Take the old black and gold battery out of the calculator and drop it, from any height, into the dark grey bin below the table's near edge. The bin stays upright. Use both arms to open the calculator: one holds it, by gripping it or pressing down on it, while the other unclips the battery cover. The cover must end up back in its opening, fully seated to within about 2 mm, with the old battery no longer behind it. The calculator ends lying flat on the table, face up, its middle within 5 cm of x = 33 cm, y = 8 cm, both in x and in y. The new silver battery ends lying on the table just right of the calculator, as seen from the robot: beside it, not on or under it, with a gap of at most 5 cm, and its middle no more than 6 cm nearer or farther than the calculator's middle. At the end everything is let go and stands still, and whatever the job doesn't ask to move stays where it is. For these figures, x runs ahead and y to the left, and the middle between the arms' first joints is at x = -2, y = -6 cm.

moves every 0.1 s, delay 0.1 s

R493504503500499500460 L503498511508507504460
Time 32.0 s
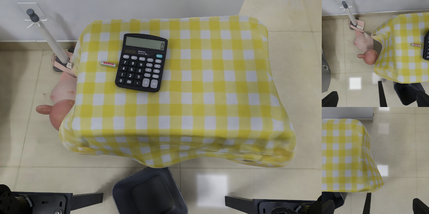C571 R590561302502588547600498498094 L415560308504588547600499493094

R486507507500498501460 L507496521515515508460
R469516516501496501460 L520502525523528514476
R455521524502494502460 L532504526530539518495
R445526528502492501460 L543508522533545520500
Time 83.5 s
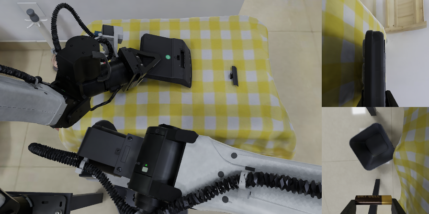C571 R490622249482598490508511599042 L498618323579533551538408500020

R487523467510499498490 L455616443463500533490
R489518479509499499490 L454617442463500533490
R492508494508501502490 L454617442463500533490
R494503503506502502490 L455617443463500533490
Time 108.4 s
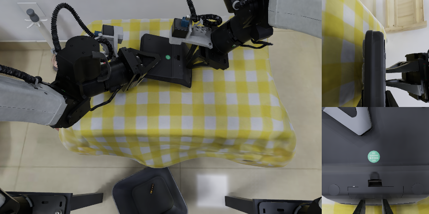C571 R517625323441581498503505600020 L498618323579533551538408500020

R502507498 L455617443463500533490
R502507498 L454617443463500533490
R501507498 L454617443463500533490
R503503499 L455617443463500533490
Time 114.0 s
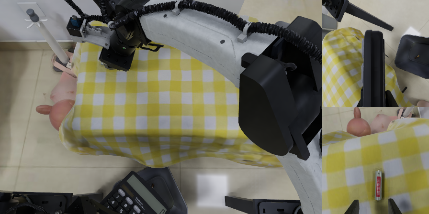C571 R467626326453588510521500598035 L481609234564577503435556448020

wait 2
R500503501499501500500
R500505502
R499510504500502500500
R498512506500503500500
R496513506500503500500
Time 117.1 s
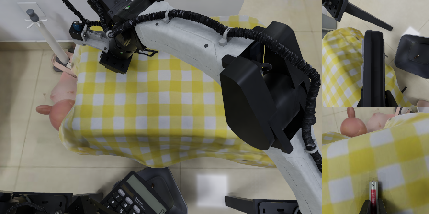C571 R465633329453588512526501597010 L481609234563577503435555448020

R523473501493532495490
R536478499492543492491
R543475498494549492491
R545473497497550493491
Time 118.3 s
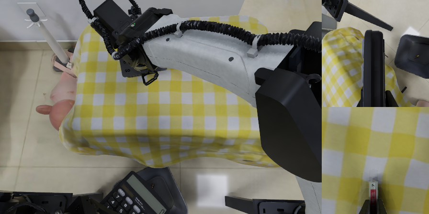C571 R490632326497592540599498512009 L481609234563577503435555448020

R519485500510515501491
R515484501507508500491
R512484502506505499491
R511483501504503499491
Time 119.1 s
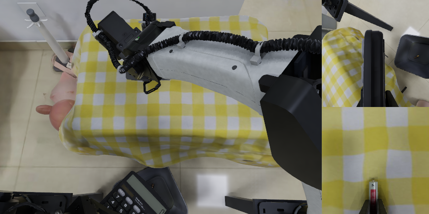C571 R493632325503589546600499496009 L481609234563577503435555448020

R507488501
R506496500
R505503498
R504506497498500497491
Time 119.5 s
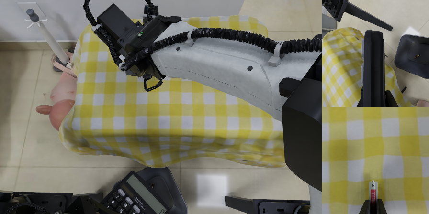C571 R494627326502587549600500495009 L481609234563577503435555448020

R503505497
R502504499
R502503499
R501503500
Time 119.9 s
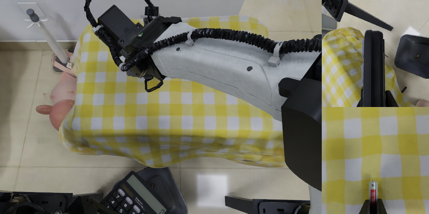C571 R495627326503587549600499495009 L481609234563577503435555448020

R500503500
R499502500
R498502500
R499502501
R499502501
R499502501
R498501501
R498502501
R498501501
R499502501
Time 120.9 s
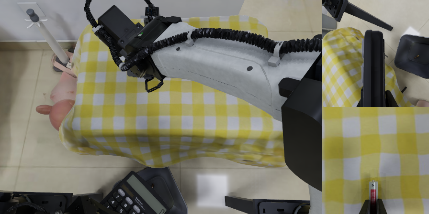C571 R495627325504587548600498495009 L481609234563577503435555448020

R500502500
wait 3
R500502500
R500504500
R500508500
R500512500
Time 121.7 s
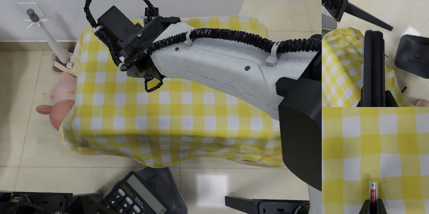C571 R495628325504588548600498495009 L481609234563577503435555448020

R500515500
R500517500
R499515500
R500513500
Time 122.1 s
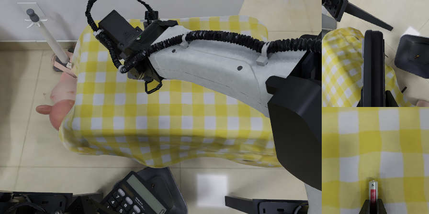C571 R495631325505588547600497495009 L481609234563577503435555448020

R500510500
R500507500
R500506500
R500506499
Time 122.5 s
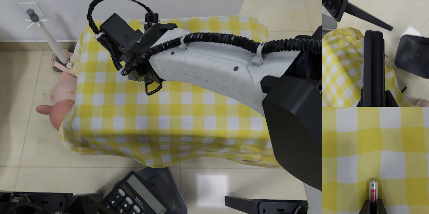C571 R495632325505588548600497495009 L481609234563577503435555448020

R500507499501500501516
R500506499501500501516
R501505498499500501513 L499498505501500499490
R501504497 L499496510501500498490
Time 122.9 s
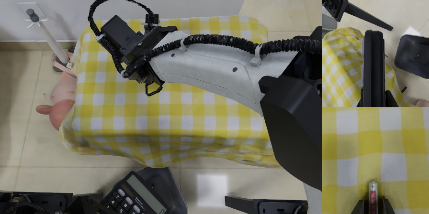C571 R495633326504587550600498494024 L481609234563577503435555448020

R502500496 L497492520501501496490
R501497495 L496489525502503494490
R502488494 L495487532502502492490
R503480494 L495489533502502492490
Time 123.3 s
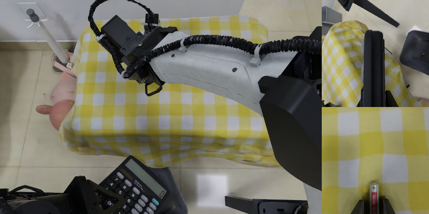C571 R495633327504586550600499494024 L481607244566574508441559444020

R511471492498499500516 L498488542504498490490
R520463490498499500516 L502484548506496486490
R535457488498499501508 L505479559511492482490
R547455488 L508475569515489480490
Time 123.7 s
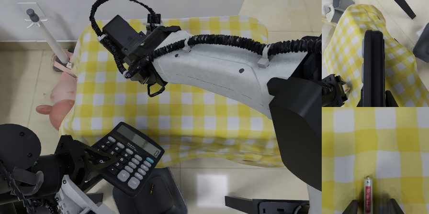C571 R497631324505587549600497495039 L478603262570568521455565439020

R555457488499498502500 L506480573518488482490
R555461488 L503486575519488484490
R552464487500497502500 L501491571519489486490
R550465487500496502500 L501491568520490487490
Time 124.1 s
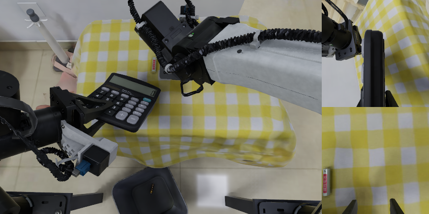C571 R516622320507588548600496493039 L476599287571555544477578441020

R546466488500497503500 L501494559519492489490
R544467489501497503500 L500497552518492491490
R533473490500497503500 L500497544517493493490
R524480490499496502500 L500498540516493494490
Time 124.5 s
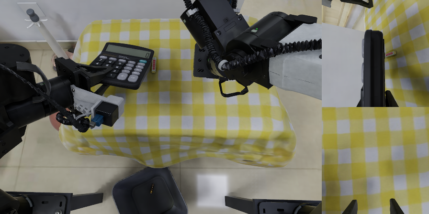C571 R532614318507587549600497492039 L475603306567546558488584447020

R511486492499496502500 L498499538515492495490
R505490492498496502500 L496501538515490496490
R502490493498497502500 L495504535514490497490
R501488494499498502500 L495506531513491497490
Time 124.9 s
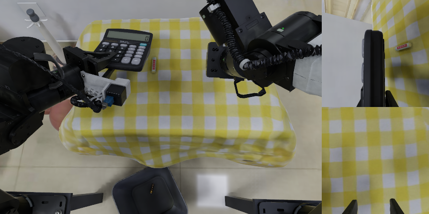C571 R536613317506587549600497494039 L475608318563541566493587452020

R502488495500498502500 L494511521509493498490
R502488496 L494515513506494499490
R501489497 L495516505503496500490
R501493498 L496518499502497500490
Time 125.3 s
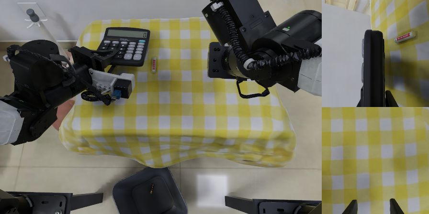C571 R536611316504587549600498495039 L474616324559541570494588453020

R500497498 L496513497
L496508496
L497502496503499499490
R499498502 L497499496503499499490
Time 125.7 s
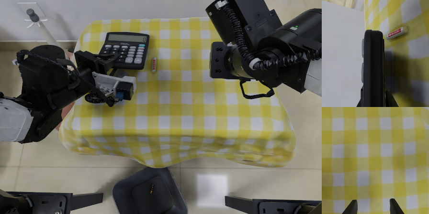C571 R536610315504588548600498496039 L474620324558542570494588453020

R499498502 L497500496
R499498502 L497501495
R499498502 L497501495
R499498502 L497501496
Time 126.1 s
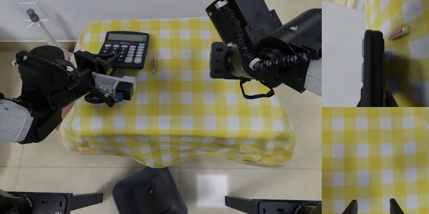C571 R536610315504588548600498496039 L474620324558541571494588453020

R499498502 L499499498
R499498502
R499498502
R499498502
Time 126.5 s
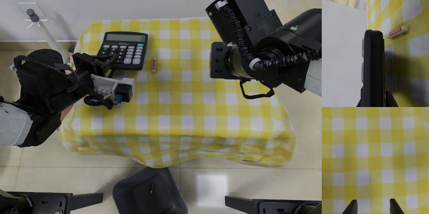C571 R536610315504588548600498496039 L473620324557539572495589455020

R499498502 L500502499
R499498502 L500502499
R499498502
R499498502 L501502499
R499499502
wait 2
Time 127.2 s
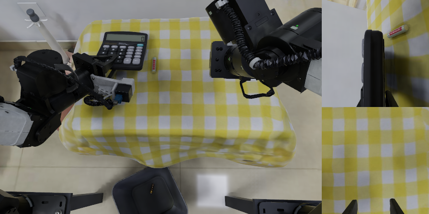C571 R536610315503588548600498496039 L473620324557539572495589455020

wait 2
L499502500
L499503499501499499490
L499505498
L499505498
L499500501502499499514
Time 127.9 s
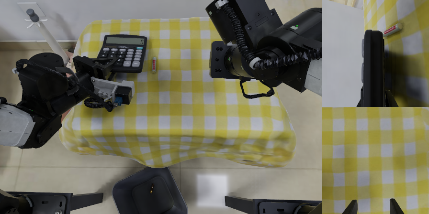C571 R536610315503588548600498496039 L472622323557540572495589454020

L500499501501499499511
L500499500501499499525
L499501498500499499515
L499504495499499500508
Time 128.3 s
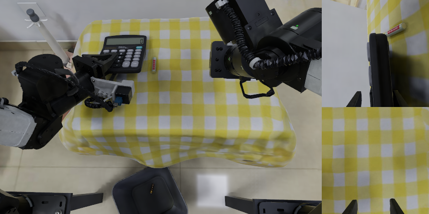C571 R536610315503588548600498496039 L473621324557537573497590457041

L498506492
L499507489
L500508486
L501507484
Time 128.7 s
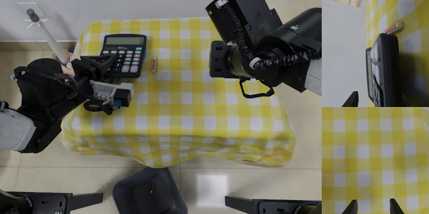C571 R536610316503587548600499496039 L472622322556537574497590457045

L500506483
L500504482
L499502481
L500499480
